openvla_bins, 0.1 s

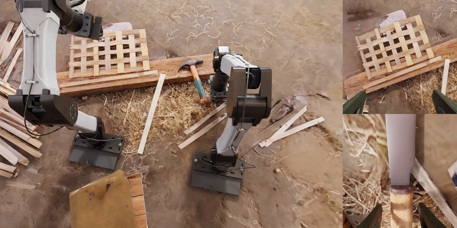R 192 -76 959, 2 42 91, 2 91 -42, 52. L -276 -272 719, 7 -9 99, 98 18 -5, 92. Camera 872, 2 -41 -91

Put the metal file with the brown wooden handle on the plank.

128 129 131 128 128 128 142 128 128 128 128 128 128 255
